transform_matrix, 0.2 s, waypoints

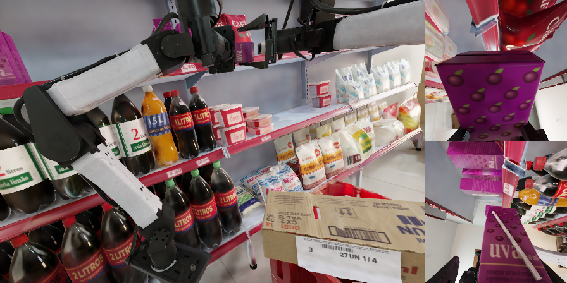R 314 123 910, -21 97 10, 1 11 -99, 80. L 302 164 900, 99 15 2, 0 -11 99, 42. Camera -210 -28 813, 83 48 -28, 45 -88 -19
right matrix: 0.978 0.014 -0.210 0.314 0.207 0.109 0.972 0.123 0.037 -0.994 0.103 0.910; gripper: 0.080
left matrix: -0.146 0.000 0.989 0.302 0.983 -0.110 0.145 0.164 0.109 0.994 0.016 0.900; gripper: 0.042

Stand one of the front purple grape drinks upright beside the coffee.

right matrix: 0.978 -0.007 -0.208 0.318 0.208 0.096 0.973 0.120 0.013 -0.995 0.096 0.905; gripper: 0.091
left matrix: -0.149 -0.014 0.989 0.301 0.984 -0.097 0.147 0.165 0.094 0.995 0.028 0.906; gripper: 0.019
